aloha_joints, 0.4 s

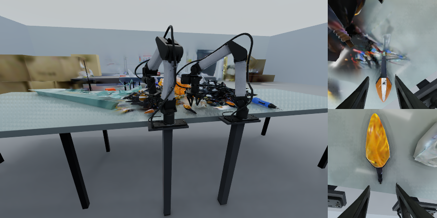R joints 51 100 68 -60 0 36, 188 4 62, -2 -1 -100, 26 -96 1, 52. L joints 20 83 50 -54 11 67, 234 287 63, 12 -15 -98, -72 -69 2, 51. Camera -623 362 316, 93 -16 -32, -17 -99 0
[0.354, 1.445, 0.871, -0.951, 0.190, 1.166, 0.56, 0.883, 1.747, 1.194, -1.046, 0.004, 0.627, 0.56]

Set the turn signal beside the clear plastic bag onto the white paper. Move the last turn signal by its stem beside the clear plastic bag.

[0.344, 1.447, 0.812, -0.880, 0.194, 1.158, 0.56, 0.919, 1.795, 1.195, -0.992, 0.006, 0.621, 0.57]
